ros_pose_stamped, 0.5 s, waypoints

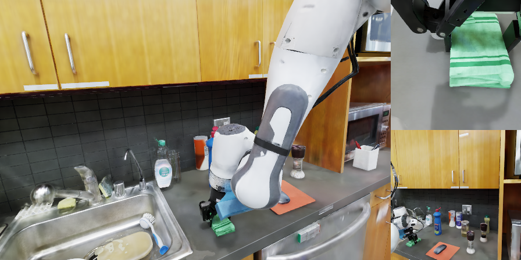R 462 315 13, 29 -1 -96, -7 -100 -1, 62. Camera -21 575 441, 90 -38 -21, -40 -91 -8
pose: {position: {x: 0.4618, y: 0.3150, z: 0.0131}, orientation: {x: -0.989, y: 0.033, z: -0.147, w: 0.000}}
gripper: {position: 0.0620}

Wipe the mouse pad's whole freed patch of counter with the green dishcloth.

pose: {position: {x: 0.5456, y: 0.3171, z: 0.0091}, orientation: {x: -0.989, y: 0.041, z: -0.139, w: -0.007}}
gripper: {position: 0.0216}
